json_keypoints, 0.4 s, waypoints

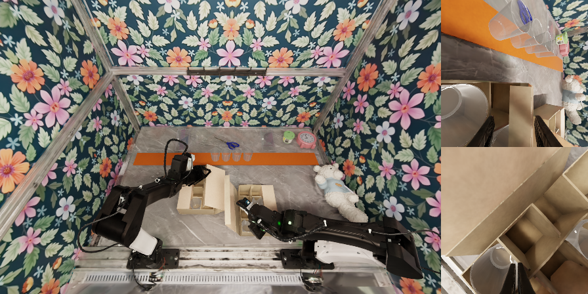R 126 -88 79, 37 35 -86, 71 -70 2, 3. L 346 111 97, 50 -65 -57, 2 -65 76, 44. Camera -125 41 883, 63 0 -78, 0 -100 0
{"right": {"points": [82.5, -130.3, 182.0, 118.1, -80.1, 78.3, 134.7, -96.3, 78.7]}, "left": {"points": [285.2, 188.9, 165.7, 346.4, 90.3, 121.3, 345.1, 132.1, 72.9]}}

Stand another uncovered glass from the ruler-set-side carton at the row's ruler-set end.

{"right": {"points": [83.0, -134.1, 211.0, 114.0, -91.4, 102.8, 128.5, -105.2, 103.3]}, "left": {"points": [285.6, 188.9, 167.4, 346.7, 90.1, 123.6, 345.8, 131.9, 75.0]}}
